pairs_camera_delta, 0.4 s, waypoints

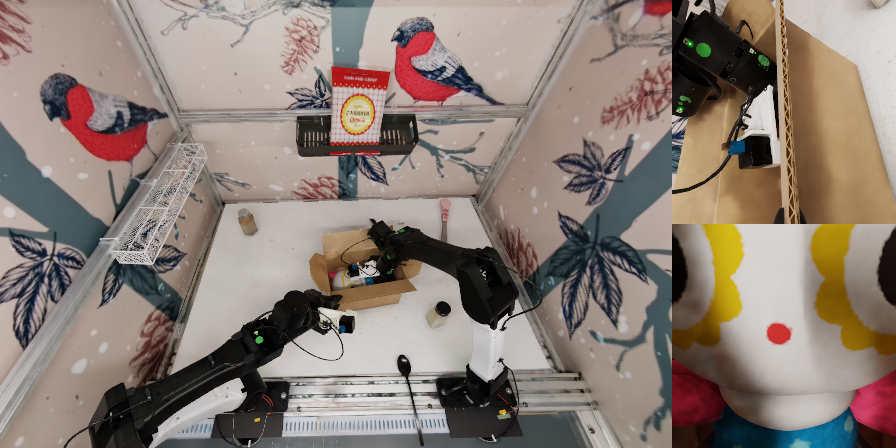R 124 198 908, -29 66 69, -16 -75 64, 59. L 6 201 730, 69 -21 70, 7 97 22, 3. Camera 874, -1 -64 -77

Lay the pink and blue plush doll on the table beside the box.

R: position x=+7 y=-22 z=-43 rotation rx=-0.1 ry=+0.0 rz=+0.0 grip=-7 | L: position x=-1 y=+0 z=+1 rotation rx=-0.1 ry=-0.1 rz=-0.1 grip=-1
